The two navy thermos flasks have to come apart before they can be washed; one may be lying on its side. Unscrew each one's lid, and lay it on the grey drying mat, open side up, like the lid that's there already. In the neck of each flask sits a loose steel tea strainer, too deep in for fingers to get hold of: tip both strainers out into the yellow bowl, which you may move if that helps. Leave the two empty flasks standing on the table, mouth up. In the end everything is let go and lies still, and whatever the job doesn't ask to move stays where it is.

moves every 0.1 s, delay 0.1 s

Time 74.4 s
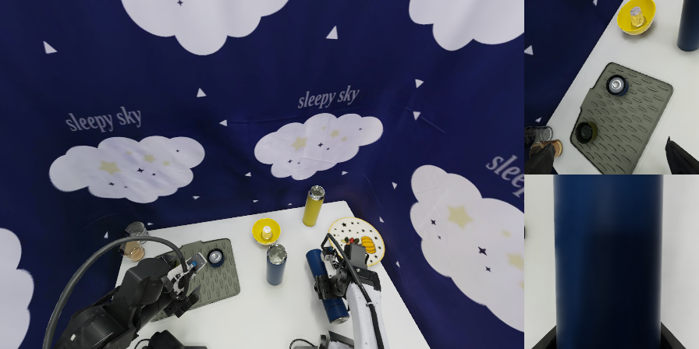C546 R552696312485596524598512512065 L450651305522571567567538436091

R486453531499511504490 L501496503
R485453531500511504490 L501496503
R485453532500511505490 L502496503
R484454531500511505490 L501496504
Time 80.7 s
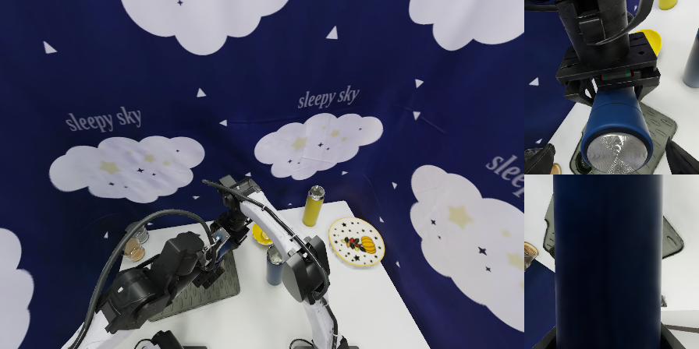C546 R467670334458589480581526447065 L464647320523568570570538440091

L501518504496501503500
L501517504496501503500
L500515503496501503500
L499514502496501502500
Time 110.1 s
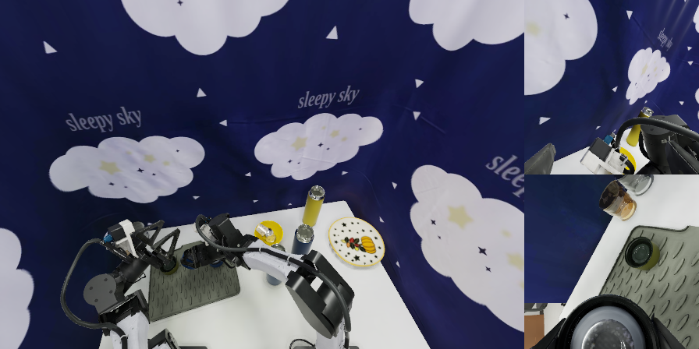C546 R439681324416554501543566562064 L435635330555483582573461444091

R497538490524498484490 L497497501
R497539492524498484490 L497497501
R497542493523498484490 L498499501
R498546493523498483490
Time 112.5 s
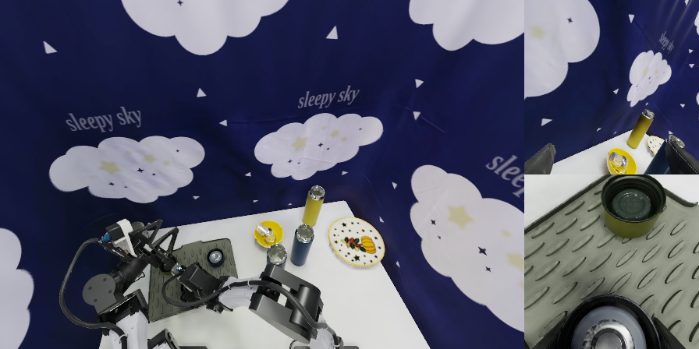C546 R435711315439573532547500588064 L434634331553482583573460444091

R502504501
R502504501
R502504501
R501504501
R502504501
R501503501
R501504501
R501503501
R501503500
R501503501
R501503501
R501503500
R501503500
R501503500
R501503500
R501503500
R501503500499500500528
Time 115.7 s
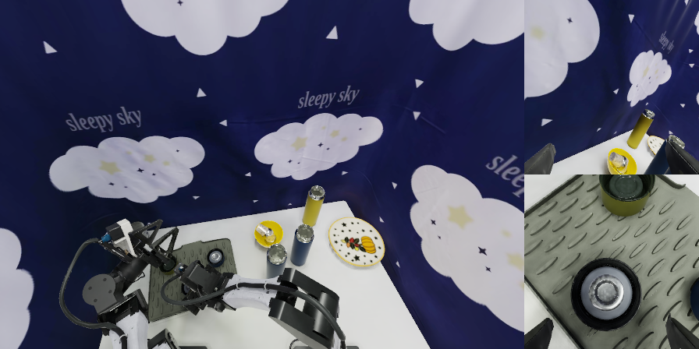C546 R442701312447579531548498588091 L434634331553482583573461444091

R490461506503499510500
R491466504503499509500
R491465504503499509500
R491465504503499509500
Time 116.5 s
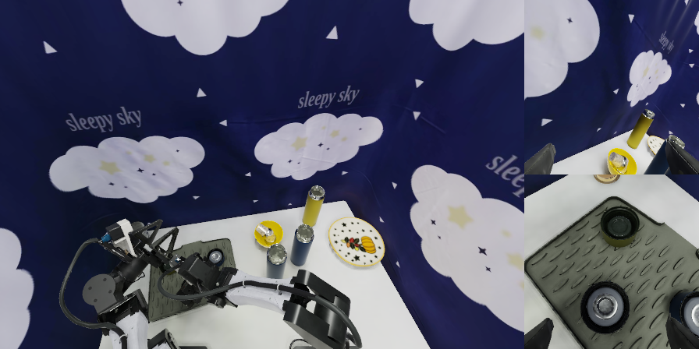C546 R440691314440573533548499588091 L434634331553482583573461444091

hold
hold
hold
hold
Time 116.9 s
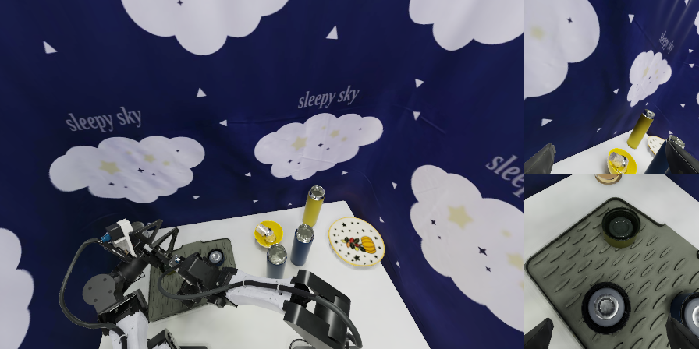C546 R440691313440573533548499588091 L434634331553482583573461444091

hold
hold
hold
hold
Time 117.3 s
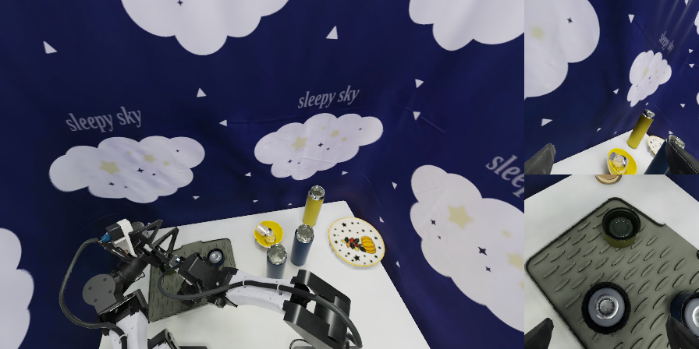C546 R440691313440573533548499588091 L434634331553482583573461444091

hold
hold
hold
hold
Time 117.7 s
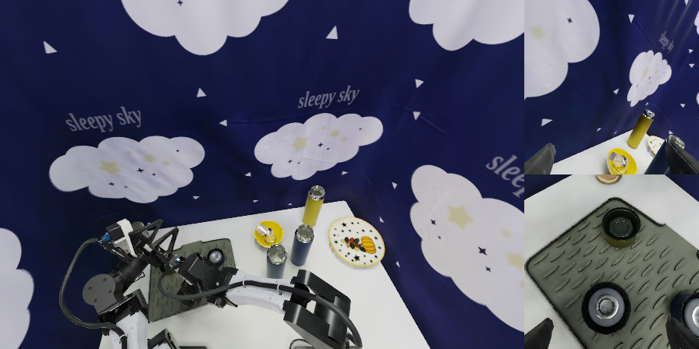C546 R440691313440573533548499588091 L434634331553482583573461444091

hold
hold
hold
hold
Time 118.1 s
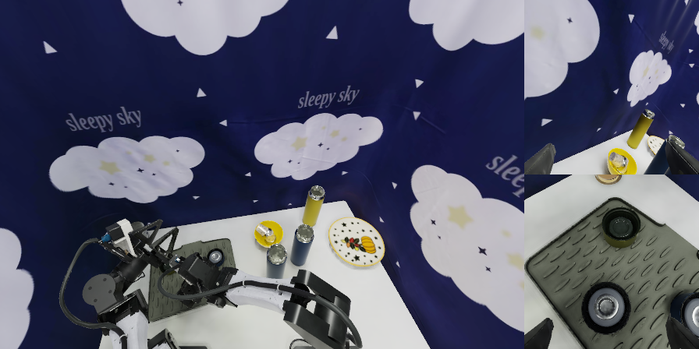C546 R440691313440573533548499588091 L434634331553482583573461444091

done
